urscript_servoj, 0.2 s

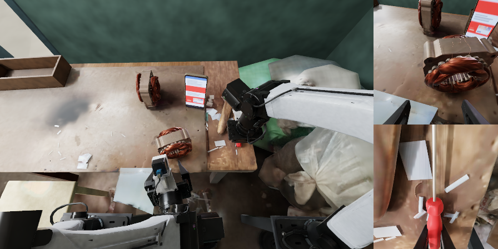R joints 32 109 68 -50 0 31, 275 -138 8, -2 -1 -100, 1 -100 1, 16. L joints -86 102 49 -54 -61 -111, 165 97 71, 86 20 -46, 24 -97 2, 69. Camera 62 21 563, 44 4 -90, 1 -100 -4
servoj([0.5561, 1.9057, 1.1804, -0.8671, -0.0073, 0.5406]) # right
rq_move(212) # right
servoj([-1.4999, 1.7744, 0.8473, -0.9371, -1.0681, -1.9301]) # left
rq_move(69) # left

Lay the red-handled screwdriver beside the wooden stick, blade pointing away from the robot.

servoj([0.5547, 1.9059, 1.1719, -0.8473, 0.0053, 0.5420]) # right
rq_move(255) # right
servoj([-1.5035, 1.7823, 0.8495, -0.9758, -1.1149, -1.9346]) # left
rq_move(72) # left
